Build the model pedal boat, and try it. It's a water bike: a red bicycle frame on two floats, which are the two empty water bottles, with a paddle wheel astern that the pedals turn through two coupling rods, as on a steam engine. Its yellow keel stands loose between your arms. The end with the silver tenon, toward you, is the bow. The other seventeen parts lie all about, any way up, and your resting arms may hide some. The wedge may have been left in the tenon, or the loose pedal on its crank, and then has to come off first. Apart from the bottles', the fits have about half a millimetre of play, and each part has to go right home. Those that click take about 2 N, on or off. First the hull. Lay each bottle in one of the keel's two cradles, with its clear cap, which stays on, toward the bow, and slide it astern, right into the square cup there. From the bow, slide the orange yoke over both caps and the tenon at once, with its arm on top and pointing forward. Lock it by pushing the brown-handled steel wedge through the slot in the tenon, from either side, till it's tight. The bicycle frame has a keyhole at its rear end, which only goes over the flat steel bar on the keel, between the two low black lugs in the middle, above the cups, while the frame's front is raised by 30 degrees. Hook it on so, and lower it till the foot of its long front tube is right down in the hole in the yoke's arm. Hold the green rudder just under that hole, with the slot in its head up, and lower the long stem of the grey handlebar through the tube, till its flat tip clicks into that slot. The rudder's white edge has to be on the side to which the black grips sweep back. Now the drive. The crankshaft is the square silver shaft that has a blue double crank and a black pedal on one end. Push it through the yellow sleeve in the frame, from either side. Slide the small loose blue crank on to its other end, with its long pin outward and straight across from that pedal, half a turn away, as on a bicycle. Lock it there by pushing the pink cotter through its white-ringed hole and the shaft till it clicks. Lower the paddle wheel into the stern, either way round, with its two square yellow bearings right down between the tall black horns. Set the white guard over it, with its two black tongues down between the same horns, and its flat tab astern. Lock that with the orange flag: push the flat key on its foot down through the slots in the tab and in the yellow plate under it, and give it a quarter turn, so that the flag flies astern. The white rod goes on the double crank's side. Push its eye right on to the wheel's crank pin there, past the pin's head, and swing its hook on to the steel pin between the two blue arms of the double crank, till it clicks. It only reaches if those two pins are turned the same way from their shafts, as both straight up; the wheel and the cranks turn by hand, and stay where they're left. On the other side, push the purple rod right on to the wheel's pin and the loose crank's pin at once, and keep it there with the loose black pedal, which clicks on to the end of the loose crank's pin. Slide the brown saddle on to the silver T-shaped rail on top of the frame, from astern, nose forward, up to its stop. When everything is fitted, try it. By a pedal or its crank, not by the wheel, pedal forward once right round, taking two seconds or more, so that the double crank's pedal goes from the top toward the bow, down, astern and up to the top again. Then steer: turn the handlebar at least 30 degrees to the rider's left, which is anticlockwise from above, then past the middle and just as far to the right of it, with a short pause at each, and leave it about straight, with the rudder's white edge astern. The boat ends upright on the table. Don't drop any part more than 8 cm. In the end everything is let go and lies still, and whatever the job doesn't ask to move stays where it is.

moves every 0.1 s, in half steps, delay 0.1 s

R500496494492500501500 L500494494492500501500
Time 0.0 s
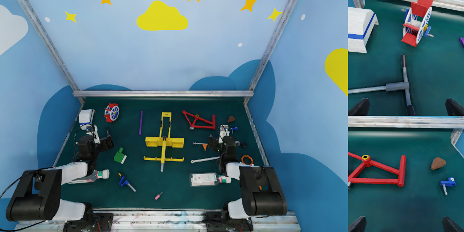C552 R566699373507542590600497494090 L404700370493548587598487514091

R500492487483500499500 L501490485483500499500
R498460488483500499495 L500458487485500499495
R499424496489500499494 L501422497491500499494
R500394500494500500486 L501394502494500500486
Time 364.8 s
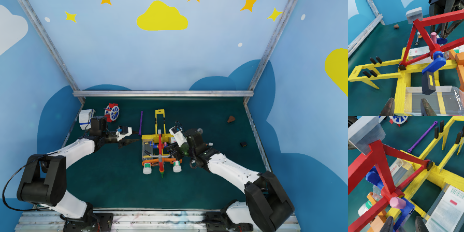C552 R495687350430556544567530568026 L456681362591533524515527405031

R497460509516498510500 L471504552463474510500
R497462509516498510500 L465500555462470512507
R497468509513500508500 L463502554459468511507
R496480506508500506500 L466504549461472510500
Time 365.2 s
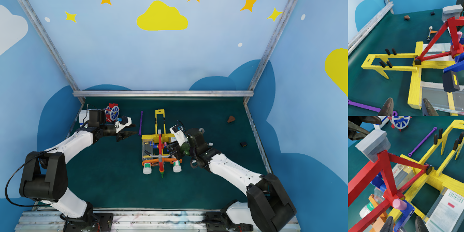C552 R495684350429553546566529570026 L452678372586540531526519405036

R495492504 L459500549464468512500
L453502549460466513500
L460506538466470511500
L453508543466466511507
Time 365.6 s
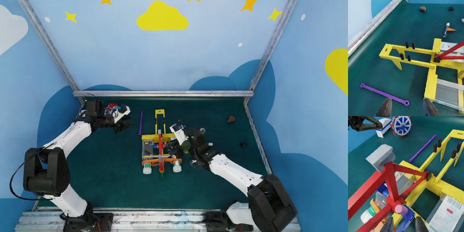C552 R495682351427550548565528571026 L447673382578549539539511408038

L446514541462462512507
L434514551460458513508
L424514552460454513500
L419526543460452513506
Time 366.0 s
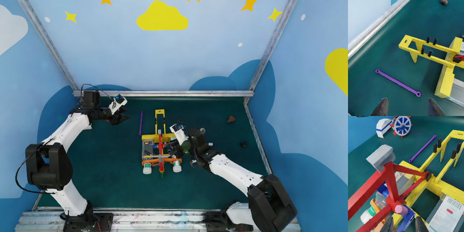C552 R495682351427550548565528571026 L439670391568557546554505416047

L418536537460452513500
L416546534461450515505
L414550532463450514500
L412556527463450514500
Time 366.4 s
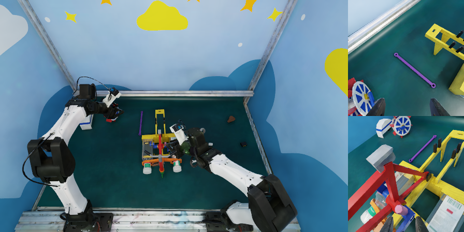C552 R495682351427550548565528571026 L427672399552568552571499430054

L409560523464452514500
L430552512472462511500
L432552510474464511500
L434548509474464511500
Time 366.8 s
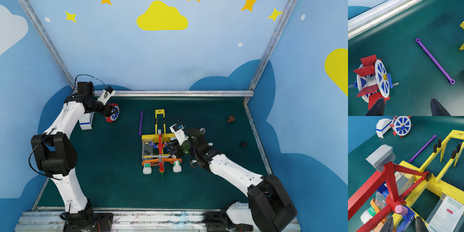C552 R495682351427550548565528571026 L416678404536577553584497446054

L440542511478468509500
L442542508482472508500
L451540503483476506500
L456536506485478505500
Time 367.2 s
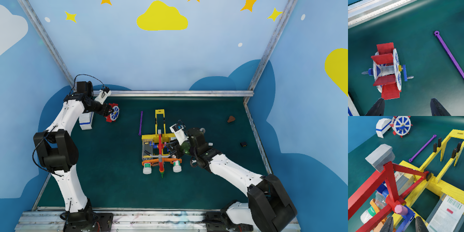C552 R495682351427550547565528570026 L408682406525582552591498458054

L464530505487480504500
L473530502487486504500
L481532500488490502500
L485532501490492501500
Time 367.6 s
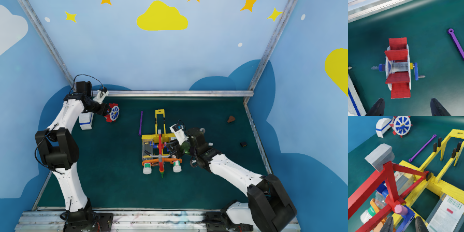C552 R495682351428550547565528570026 L404684408520584551594499465054

L487534500490492501500
L488534502490492501500
L487534504492492501500
L489528504492494501500
